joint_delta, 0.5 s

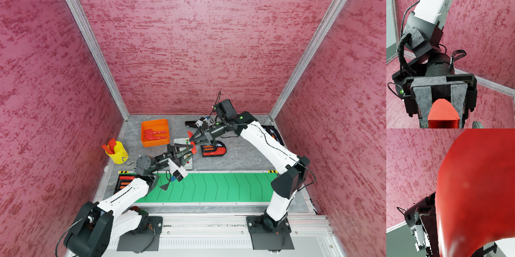R joints 35 105 109 -56 -62 57, 264 60 342, -26 89 -38, -15 -42 -89, 19. L joints -25 64 25 64 47 57, 222 64 341, 25 -92 29, -17 -34 -93, 33. Camera -120 67 892, 64 -1 -77, -1 -100 1

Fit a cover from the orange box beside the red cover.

R501504495514504506487 L580469448574574444501
